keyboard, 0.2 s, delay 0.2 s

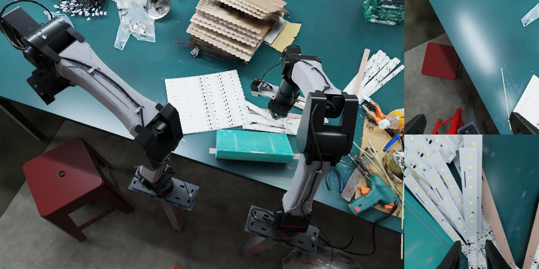R 263 830 506, -1 100 1, 56 0 83, 30. L -330 582 442, -30 88 36, 74 -2 67, 92. Camera 885, 1 89 45, 100 -1 0

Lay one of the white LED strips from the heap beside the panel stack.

R> x1
